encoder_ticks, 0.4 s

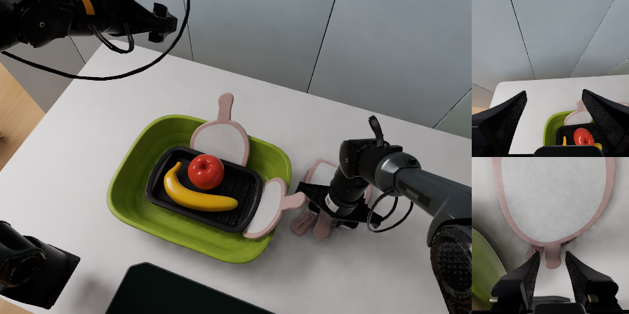R joints 26 116 -63 -1 47 32, 290 -165 38, -8 1 -100, -10 -100 -1, 46. L joints -11 78 -63 16 28 -21, 416 253 326, 77 -10 -63, -7 -99 7, 94. Camera 24 -58 700, 44 17 -88, 35 -94 0
2349,3363,1330,2041,2588,2411,46,1918,2935,1326,2225,2363,1809,94

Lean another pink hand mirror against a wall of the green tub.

2350,3382,1342,2041,2565,2411,46,1918,2935,1326,2225,2363,1809,94
